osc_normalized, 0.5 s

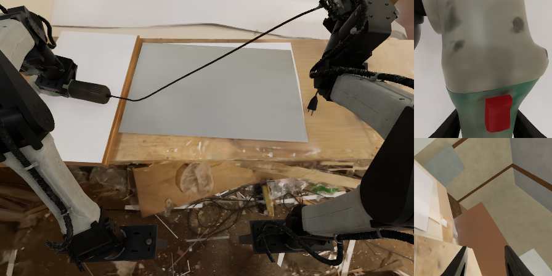R 473 -368 348, 85 -48 21, -41 -37 83, 42. L 453 421 78, 20 16 -97, 96 -22 17, 56. Camera -11 6 608, 45 -4 -89, -4 -100 2

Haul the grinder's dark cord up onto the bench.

[0.000, -0.006, -0.001, 0.000, 0.000, 0.000, 0.13, 0.000, 0.005, 0.001, 0.000, 0.000, 0.000, 0.69]
